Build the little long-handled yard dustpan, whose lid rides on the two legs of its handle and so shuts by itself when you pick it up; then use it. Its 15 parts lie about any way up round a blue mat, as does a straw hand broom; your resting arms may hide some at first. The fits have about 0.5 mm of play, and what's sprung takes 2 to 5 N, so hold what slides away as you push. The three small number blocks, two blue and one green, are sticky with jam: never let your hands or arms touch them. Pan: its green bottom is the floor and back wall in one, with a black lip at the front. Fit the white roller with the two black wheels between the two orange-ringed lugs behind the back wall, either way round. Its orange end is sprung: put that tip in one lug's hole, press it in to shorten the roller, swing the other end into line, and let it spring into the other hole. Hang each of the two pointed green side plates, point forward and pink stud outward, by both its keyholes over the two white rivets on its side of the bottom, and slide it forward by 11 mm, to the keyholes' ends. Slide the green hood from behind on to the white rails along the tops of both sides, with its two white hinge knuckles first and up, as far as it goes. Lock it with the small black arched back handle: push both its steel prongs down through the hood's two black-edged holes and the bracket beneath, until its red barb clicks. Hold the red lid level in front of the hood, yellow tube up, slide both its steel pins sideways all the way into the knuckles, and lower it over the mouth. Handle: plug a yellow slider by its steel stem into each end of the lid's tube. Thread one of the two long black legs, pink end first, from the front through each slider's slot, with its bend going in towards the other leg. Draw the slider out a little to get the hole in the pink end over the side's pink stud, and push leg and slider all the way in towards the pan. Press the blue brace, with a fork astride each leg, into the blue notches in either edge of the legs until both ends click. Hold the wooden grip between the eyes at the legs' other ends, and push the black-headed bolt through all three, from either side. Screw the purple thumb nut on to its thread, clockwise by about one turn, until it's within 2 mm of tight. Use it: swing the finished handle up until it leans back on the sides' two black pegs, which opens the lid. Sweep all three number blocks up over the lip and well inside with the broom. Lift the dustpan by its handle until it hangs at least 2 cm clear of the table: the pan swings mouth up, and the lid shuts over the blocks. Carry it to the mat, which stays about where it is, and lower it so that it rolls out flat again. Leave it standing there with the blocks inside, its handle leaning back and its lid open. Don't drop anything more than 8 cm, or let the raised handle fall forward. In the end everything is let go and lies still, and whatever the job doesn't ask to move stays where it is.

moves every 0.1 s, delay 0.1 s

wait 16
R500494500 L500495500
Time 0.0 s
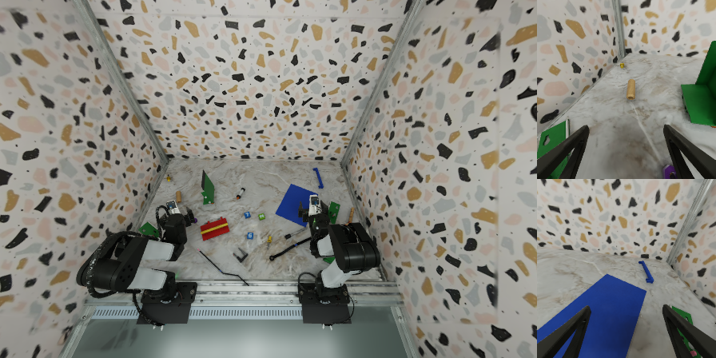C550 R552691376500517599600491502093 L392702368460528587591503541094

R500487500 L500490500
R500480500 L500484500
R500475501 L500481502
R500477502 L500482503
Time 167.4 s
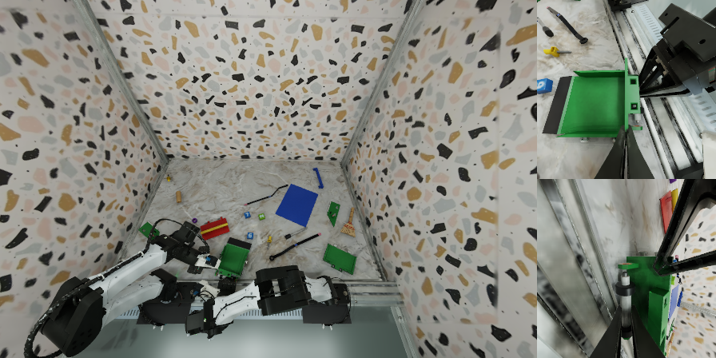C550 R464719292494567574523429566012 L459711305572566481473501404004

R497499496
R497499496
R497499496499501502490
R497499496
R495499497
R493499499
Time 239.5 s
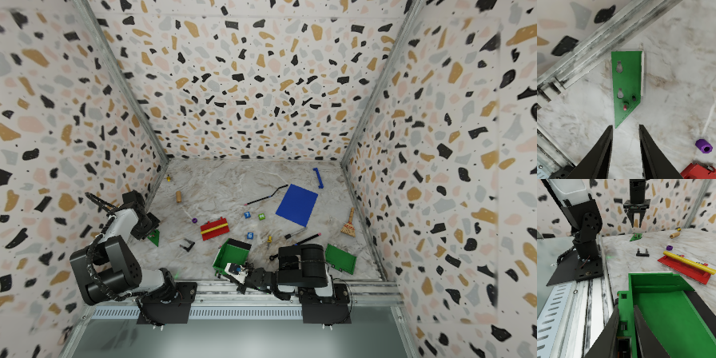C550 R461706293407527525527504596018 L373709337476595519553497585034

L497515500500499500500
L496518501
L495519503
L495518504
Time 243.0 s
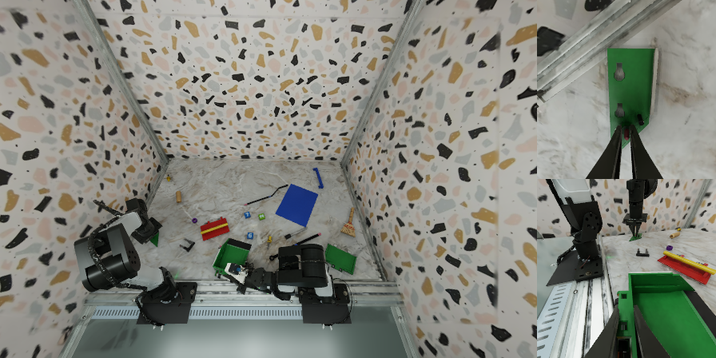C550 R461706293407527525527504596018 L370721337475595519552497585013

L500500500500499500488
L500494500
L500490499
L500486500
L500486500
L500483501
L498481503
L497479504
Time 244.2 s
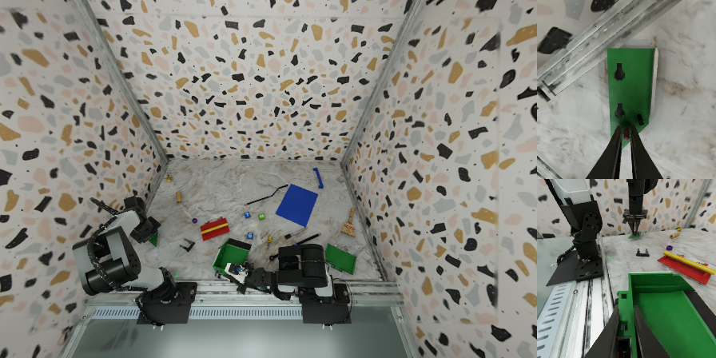C550 R461706293407527525527504596018 L371717336476596517552498586013

L498487505
R500500500500500500529 L498488505
R500500500500500500529 L498487506503500501490
R500500500500500500523 L498487506503500501490
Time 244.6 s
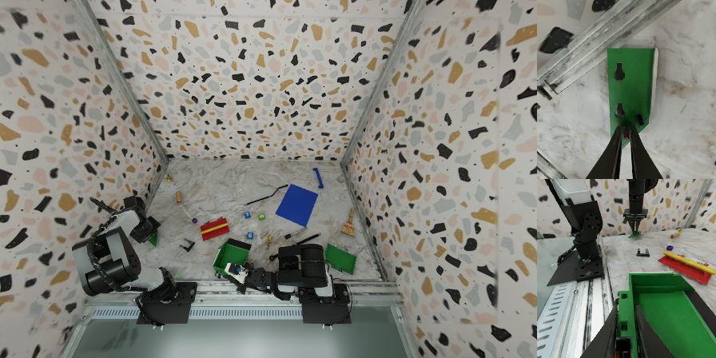C550 R461705293407527524527505596034 L371716336477596516552498586013

R501501502 L497487507503500502490
R501502502 L497487507504500502490
R501502503 L497487507504500502490
R501502503 L497488507504500502490
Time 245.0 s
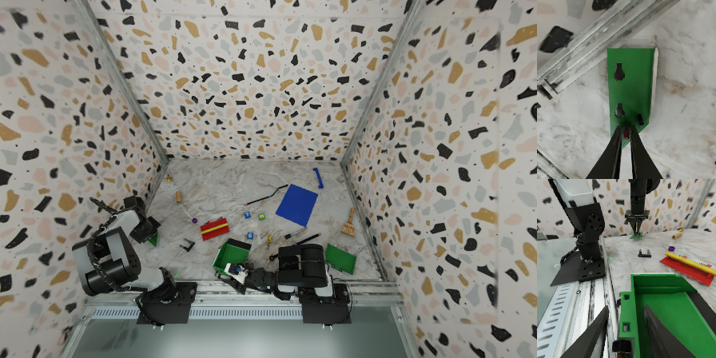C550 R461705292406526523526505597046 L371716336477596516552499586013

R501503503 L497488507503500502490
R501503503 L497488507503500501490
R501503503 L496488506503499501490
R501503503 L496488506503500502490
R501503503 L497489507503500501490
R501503503 L497489507503500501490
R501503503 L497489506503500501490
R501503503 L498489507503500501490
R501503503 L497489507503500502490
R501503502 L497489507503500501490
R501502502 L497489506503500501490
R501501502 L497489506503500501490
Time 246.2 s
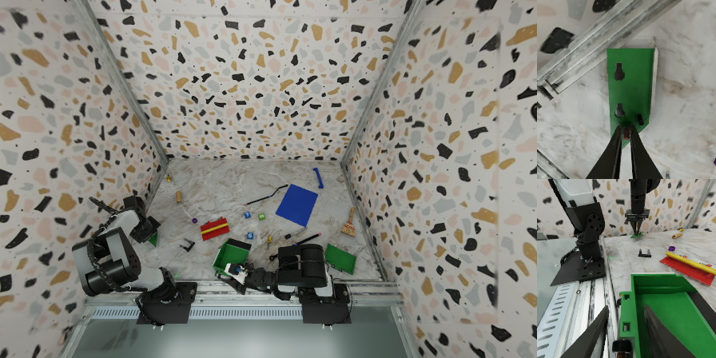C550 R461705292406526523526505597046 L371716336477596516552498586013

R501501502 L497489507503500502490
R501501502 L498489507503500501490
R501501502 L497489506503500501490
R501501502 L497489506503500501490
R501501502 L497489506503500501490
R501501502 L498489507503500501490
R501501502 L498489507503500501490
R501501502 L497489507503500501490
L497489506503500501490
R505500500 L507487519506505500490
R510499499 L516486531509511498490
R511497498 L519485535510513497490
R511492497 L523484540511515496490
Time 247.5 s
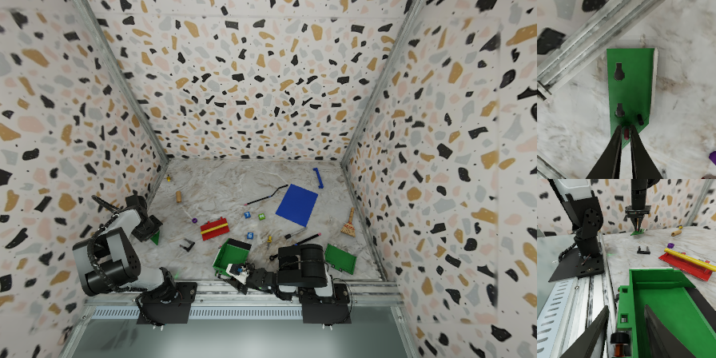C550 R462707292407528524526505596046 L373716337478596518554497584013

R510486497501501503500 L525484542511517496490
R509486497501501503500 L525486539511516496490
R509486495500500504500 L528485538511516495490
R510488495500500503500 L531484538511517494490
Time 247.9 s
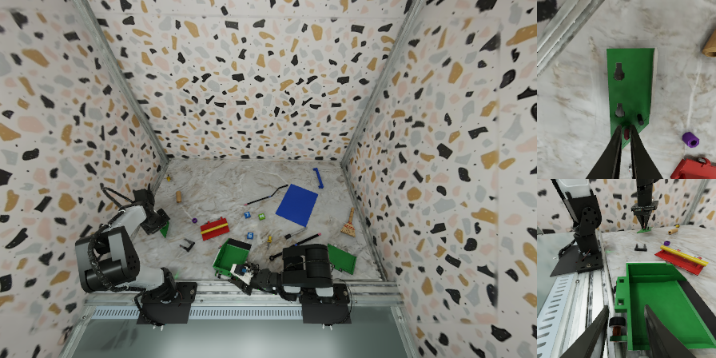C550 R467707292408530525528504596046 L381714347486595527567489574013

R509488495500500503500 L529484537511516495490
R509486495500500504500 L532483537512517494490
R510487495500500504500 L535483536512517494490
R510489495 L534482534511517494490
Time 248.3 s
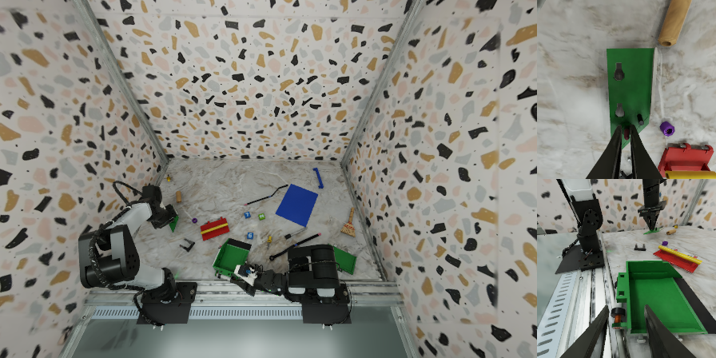C550 R471705291408529525528503596046 L392713356497594535577480560013

R503485499502501502500 L537481534511517494490
R496480503505501501500 L539481532511518494490
R494481505507502499500 L538482530511517494490
R494485507509502495500 L540482528511518493490
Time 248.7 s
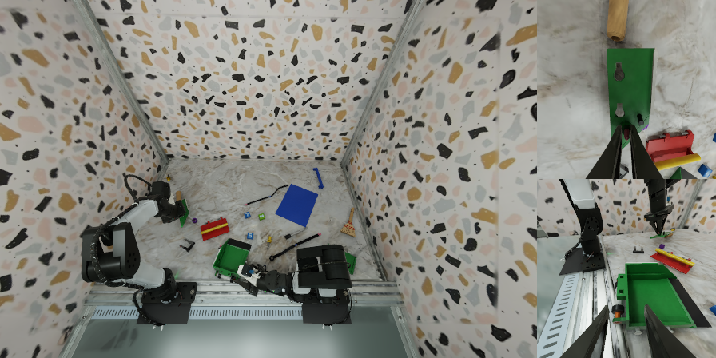C550 R473702291408528526528503596046 L401712362507592539584473548013

R496489509510502492500 L543482527511518492490
R498491508509502491500 L541481526510517493490
R500491509511502490500 L544481524510518492490
R502493512512503489500 L546480522510518492490
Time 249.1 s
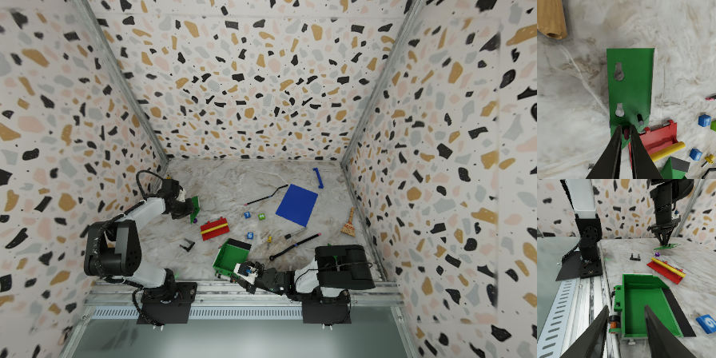C550 R471696293408527530529494595046 L415710367521589541589465530013

R503493513512504489500 L545481520510517492490
R504493514514504488500 L547481518510518491490
R506493515515504487500 L549480517510519491490
R507493516515504487500 L547480515509518491490
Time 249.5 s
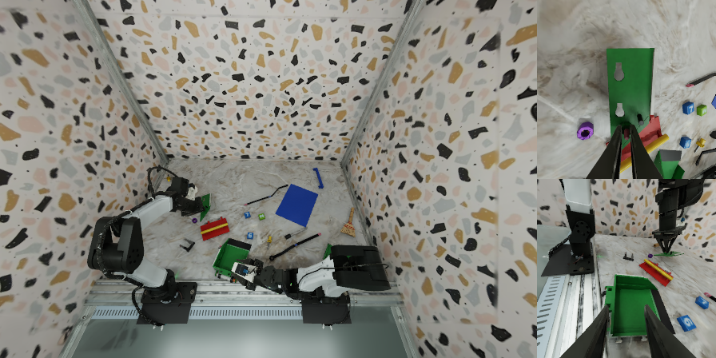C550 R472694296412531536531481593046 L428709369533586539590459514013

R508494516516503487500 L550480513509518491490
R508495516516503486500 L551480510509519490490
R508496515516503487500 L549481509508518490490
R508495515516503487500 L550480506508519490490
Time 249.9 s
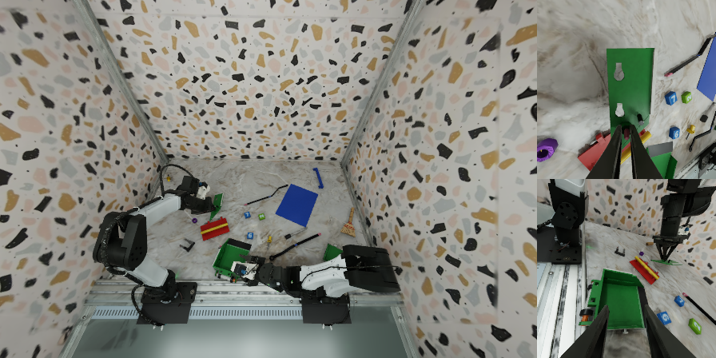C550 R474694300417536542531467589046 L440709370543583535589454500013

R509494516516503487500 L551480505508519489490
R509493516515503487500 L551480503508518489490
R509492515515503487500 L552480500507519489490
R509493515515502487500 L552480498507519489490
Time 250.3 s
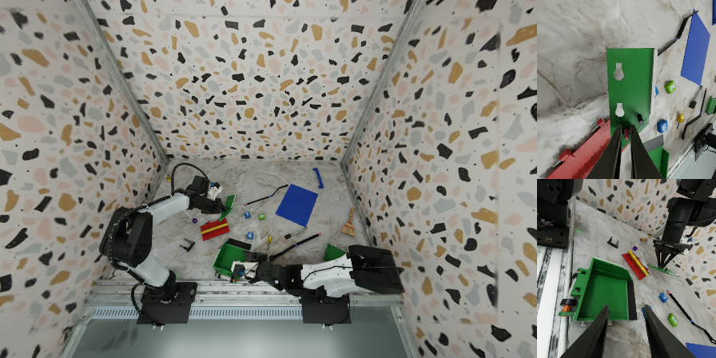C550 R477696305423540550527449582046 L456708368555579527584448483013

R510494515515502487500 L551479497507519488490
R510494515515502487500 L551480494507519488490
R510493514515502486500 L551480491506519488490
R509491514514502487500 L550480490506519488490
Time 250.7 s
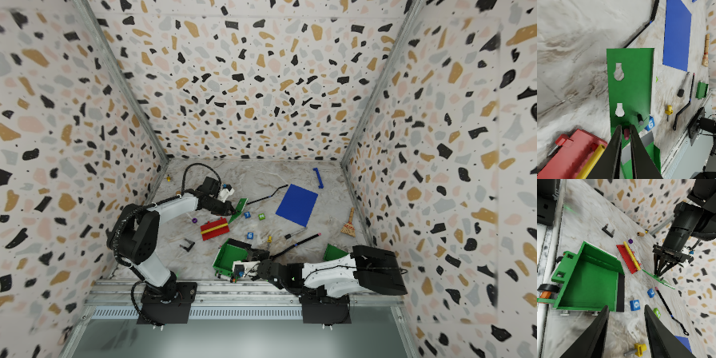C550 R481697309429543556520436574046 L469707364563575518576443469013

R510491515514502487500 L550479488506519487490
R511492515514502486500 L550479486505519487490
R511493514513502486500 L549479485505519487490
R512493515514502484500 L549478483505519486490
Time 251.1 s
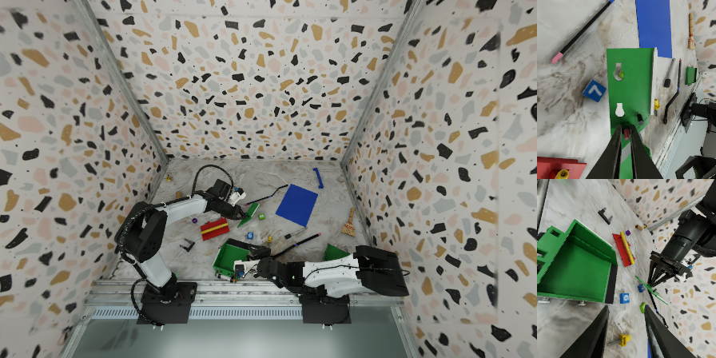C550 R485698313436545562511425565046 L482707357570571507566439457013

R514492517516502482500 L548478480504519486490
R516491519517502479500 L543479481504518487490
R518491520517502478500 L538479484504516487490
R519490521517503476500 L527480492504511489490
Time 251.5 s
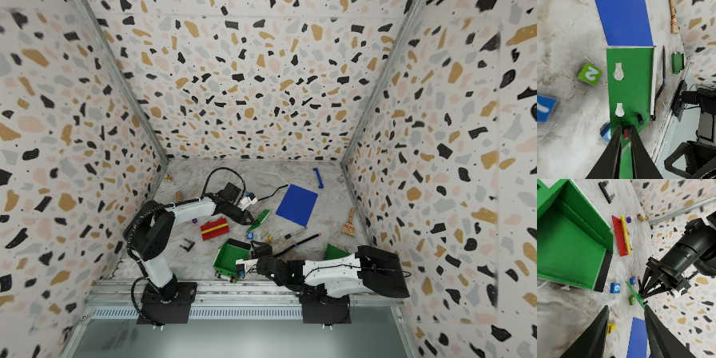C550 R490699318445547569498416555046 L494706349574567495555435447013

R520491521517503476500 L519481498504507491490
R520490521516503475500 L515481502504505492490
R522490522515503474500 L513481503504505492490
R522489523514504473500 L513481503503505492490
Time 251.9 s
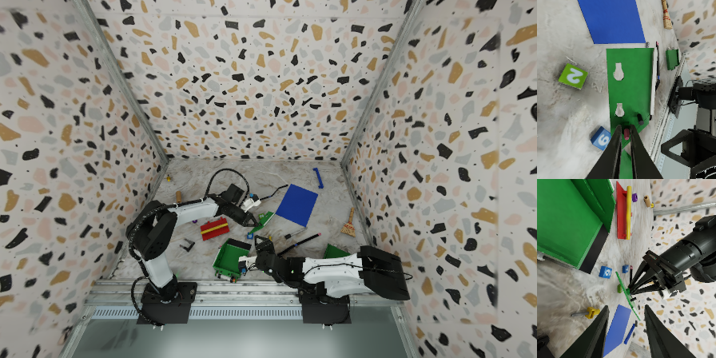C550 R495698324455547576482412544046 L496705347576565492551434445013

R523488524513505473500 L513482502503504492490
R523488527511506473500 L512483502503504493490
R523490527509507474500 L512483502503504493490
R520492523507506477500 L512484502503504493490
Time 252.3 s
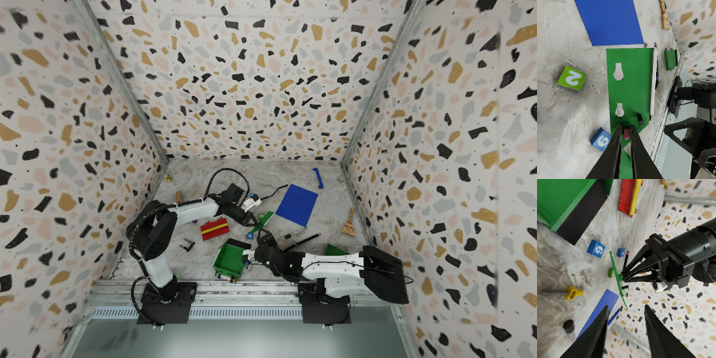C550 R503695333472546584463414535046 L497705347576564492550433445013

R517493519505505480500 L512484502503504493490
R515493516504505483500 L512484502503504493490
R513493514503505486500 L512484502503504493490
R512494511503504488500 L512484502503504493490
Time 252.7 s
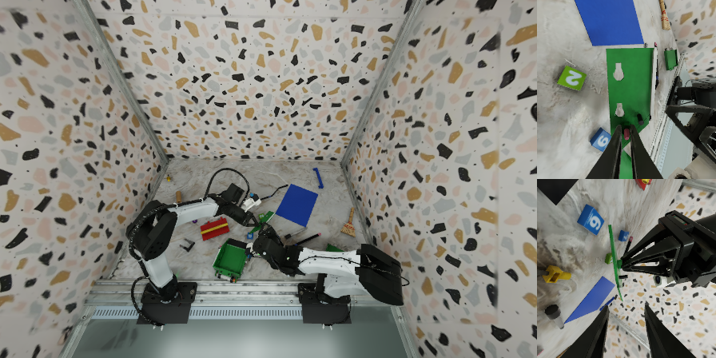C550 R508693340483546587451419534046 L497705347576564492550433445013

R510495508502503490500 L510485502503503494490
R510495508502503490500 L507489501502503496490
R509494508502503490500 L503495500
R509493509502503490500 L502497500
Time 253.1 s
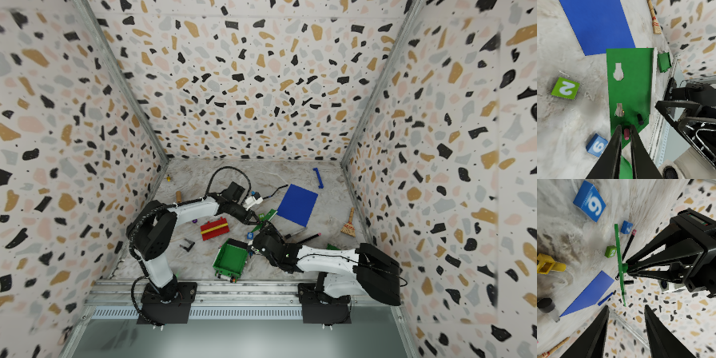C550 R510693342489546588447422534046 L500701348579560491545432442013

R509493508502503491500
R508494506501503492500
R506495503501502494500
R505496502501502495500
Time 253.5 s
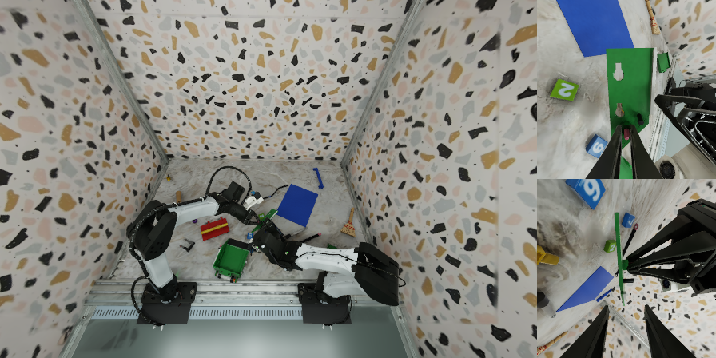C550 R512692344492546589444424534046 L500701348579560491544432441013

R505496501501501495500
R505496501501501495500
R505497501501501495500
R505497501500502496500
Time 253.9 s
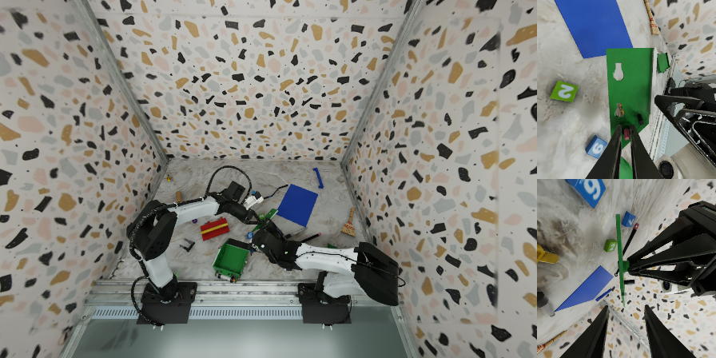C550 R512692344492545589444425534046 L500701348580560491544432441013

R505497501500502496500
R505496501501502496500
R505496501501502497500
R504496501501502497500
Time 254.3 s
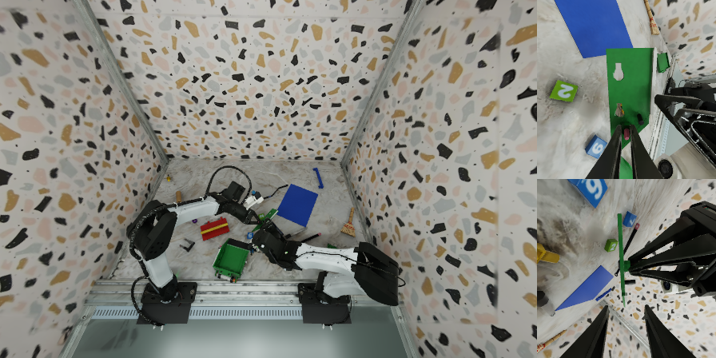C550 R512692344493546589443425534046 L500701348580560490544432441014

R504496501501502497500
R504496501501502497500
R504496501501502497500
R504496501500502497500
R504496501500501497500
R503497501500501497500
R503498501
R503498501
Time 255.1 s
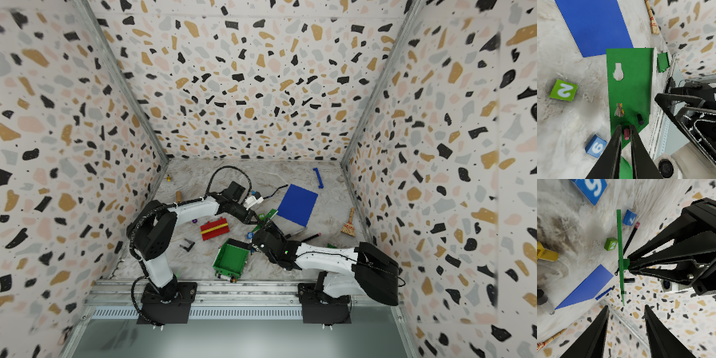C550 R512692344493546589443425534046 L500701348579560490544432441014

R503497501
R503497501
R503497501
R503497501
R503497501
R503498501
R502499500
hold
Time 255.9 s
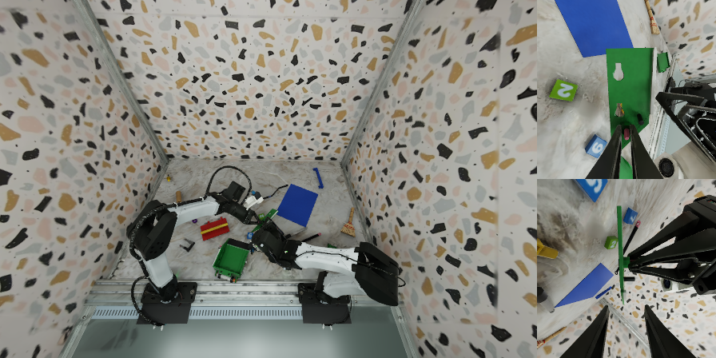C550 R513691344495546589442426534046 L500701348579560490544432441014

hold
hold
hold
R501501503
R501503507500501500500
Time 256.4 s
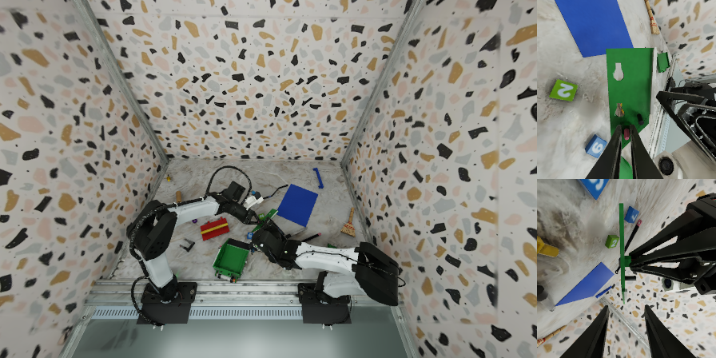C550 R513691344495546589441427535046 L500701348579560490544432441014

R502505510
R500507511500501502500
R497506511
R495507509500499503500
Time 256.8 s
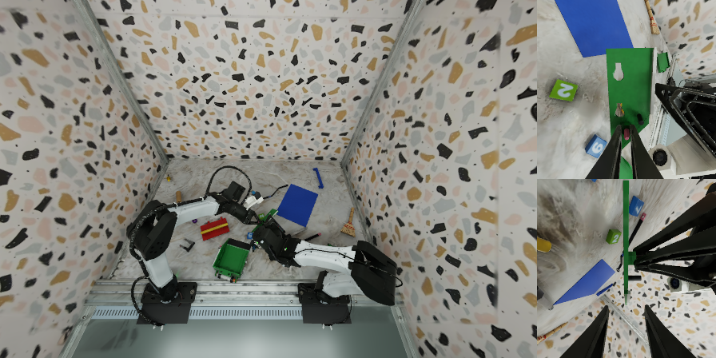C550 R515692347499545589441428536046 L500701348579560490544432441014

R494508508499498503500
R494508507499497502500
R494508507499497502500
R493508507499496502500
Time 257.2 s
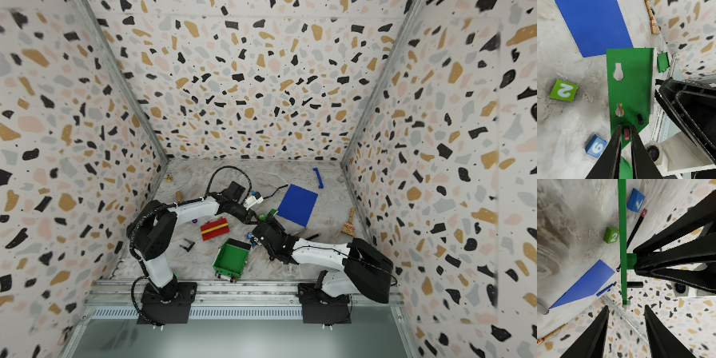C550 R515693350501545589442427537046 L500701348579560490544432441014

R493508504499496503500
R494506502499496503500
R495505499499497503500
R496506498498497502500
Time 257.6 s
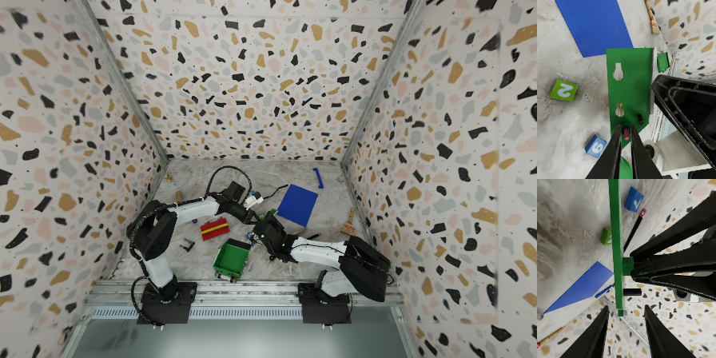C550 R514694352500544590442427536046 L500701348579560490544432441014

R497507498498497502500
R497507498498497502500
R497507498498498502500
R497507498499498501500
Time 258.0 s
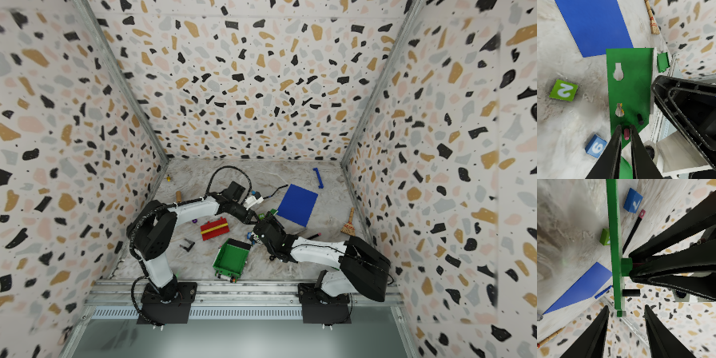C550 R514694352499545590442427536046 L500701348579560490544432441014

R497506498499498501500
R498506498499498502500
R498505498499498502500
R498505498499498502500
R498505498499498502500
R498505498499498502500
R498505498499498502500
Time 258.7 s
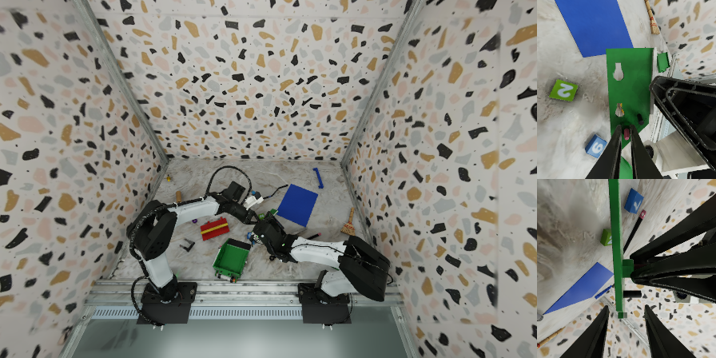C550 R514694352499545589442427536046 L500701348579560490544432441014

R498506498
R499505498
R499503499
R499502500
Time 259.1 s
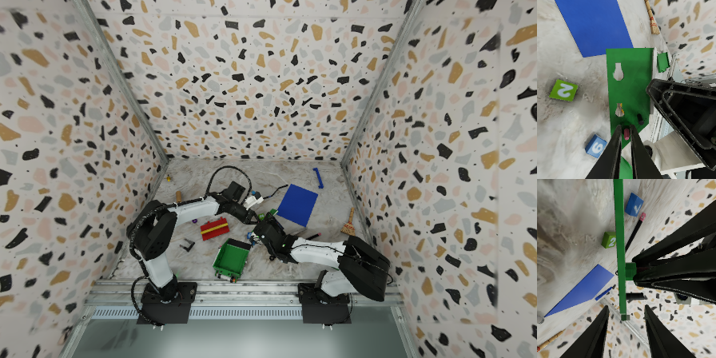C550 R514695352498545589443426536046 L500701348579560490544432441014

hold
R500502499
R500502499
R500502499
R500502499
R500502499
R500502499
R500502499
R500502499499499500460
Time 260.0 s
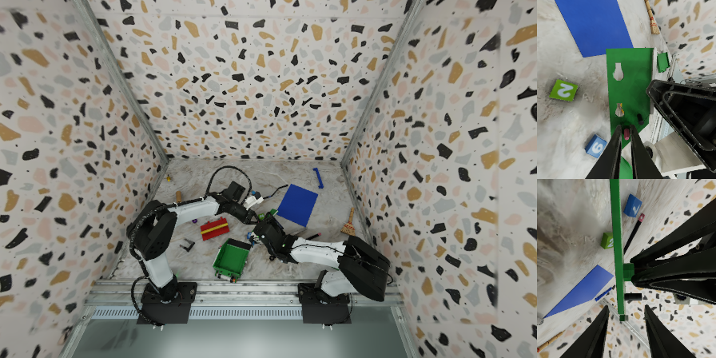C550 R513695352497545589443426535046 L500701348579560490544432441014

R500502500499500500460
R500501500500500500476
R501500500500500500494
R500500500500500500494
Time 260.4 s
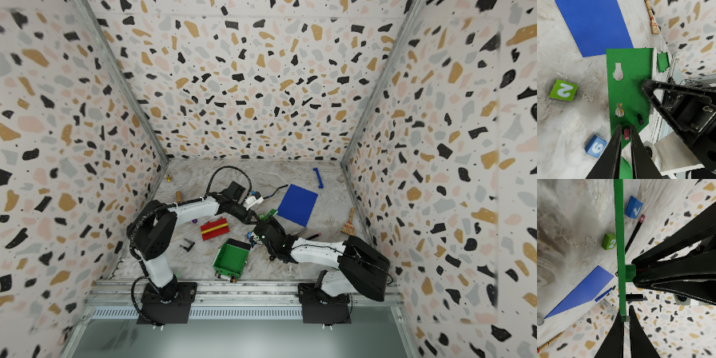C550 R513695352497545589443426536007 L500701348579560490544432441013

R500500500500500500494
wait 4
L500500500500500500514
L500500500500500500509
L500500500500500500507
hold
hold
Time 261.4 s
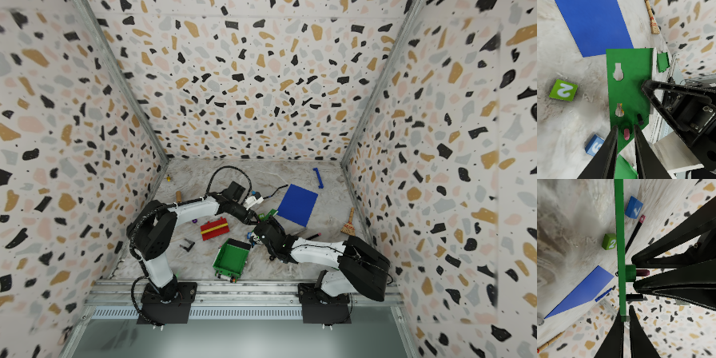C550 R513695352497545589443426536007 L500701348579560490544432441022

hold
L495496501
L490492502
L485488502
L481485502
L479481502
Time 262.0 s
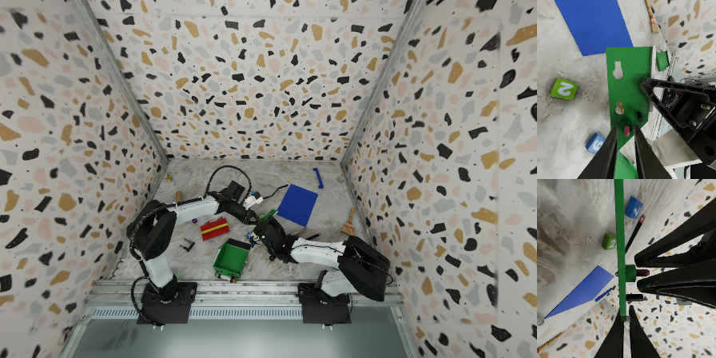C550 R513695352497545589443426536007 L499700348579560489544432441022

L479478501
L485481499
L490486498
L494491497
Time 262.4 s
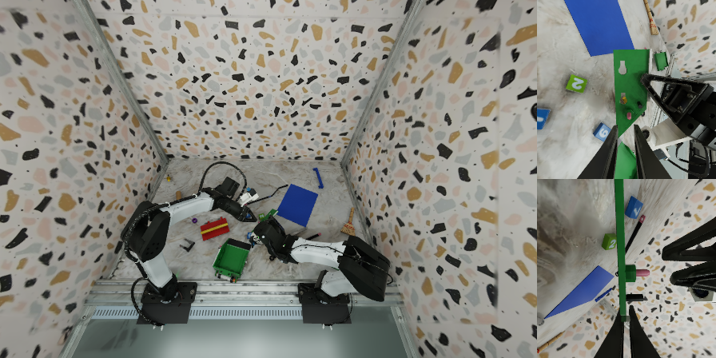C550 R513695352497545589443426536007 L495697349579560490544432441022

L495492498
L495492499
L495492500
L496491500
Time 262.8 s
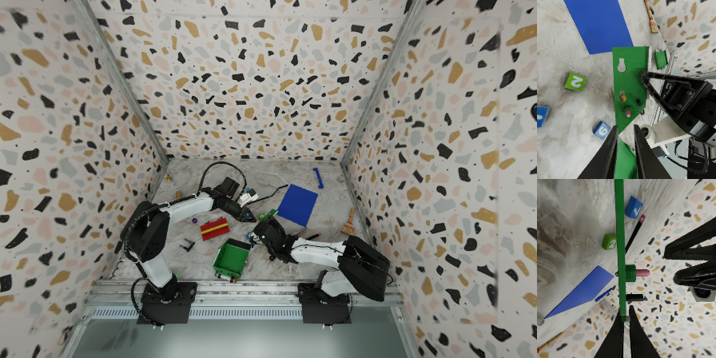C550 R513695352497545589443426536007 L494697349579561489544432441022

L496491500
L496491500
L496492500
L495492500
L496493500
L496493500
L496494500
L496494500
L497494500
L497494500
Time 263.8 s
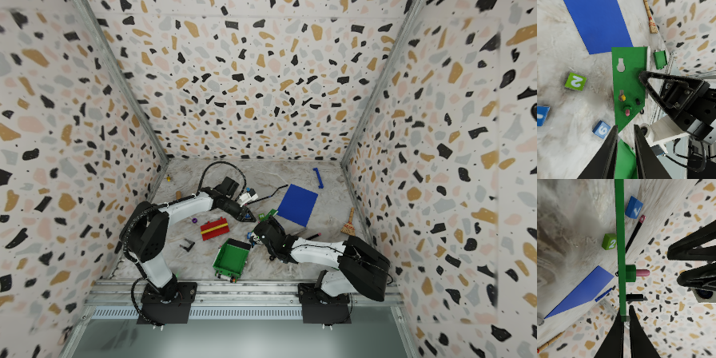C550 R513695352497545589443426536007 L494696349579560489544432441022

L497495500
L497496500
L497497500
L498497500
